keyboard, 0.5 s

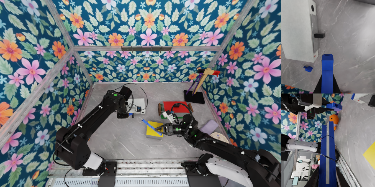R 99 617 224, -98 17 7, 18 94 29, 26. L -104 636 338, 7 98 19, 7 19 -98, 13. Camera 804, 0 77 63, 100 0 0

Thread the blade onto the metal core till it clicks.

R> x26 L> d16 r9 w1 i4 e19 j4 x13
